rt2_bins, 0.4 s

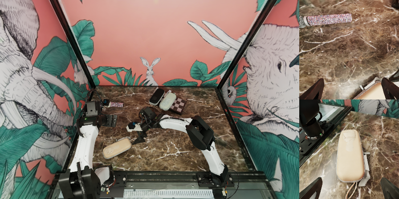R 222 189 88, -37 78 -50, 91 40 -4, 93. L 299 326 176, 57 -8 -82, -15 -99 -1, 92. Camera -129 87 894, 63 -2 -78, 0 -100 2

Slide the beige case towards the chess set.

0 127 134 125 130 128 133 0 128 128 128 128 128 128 0
